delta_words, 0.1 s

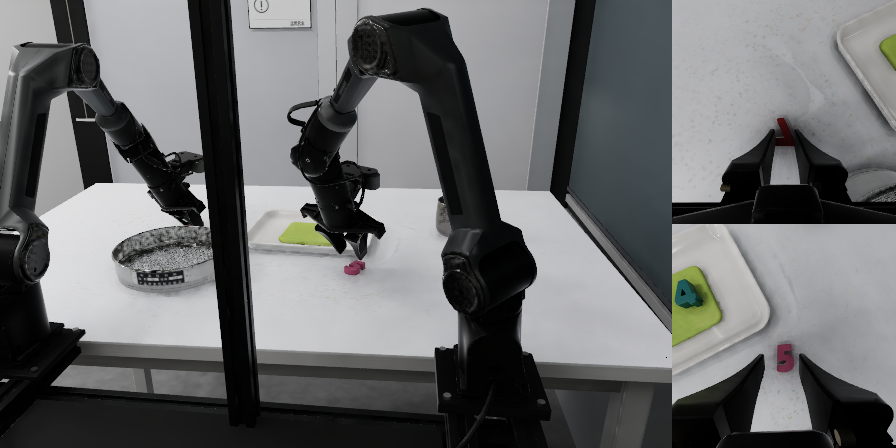R 24 397 901, 25 91 33, 79 1 -62, 39. L -310 422 1106, 32 87 39, 78 0 -63, 25. Camera 442, 0 36 93, 100 1 0

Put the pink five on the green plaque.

R right 2 down 1 near 1 tipaway 0 open 1 L close 25
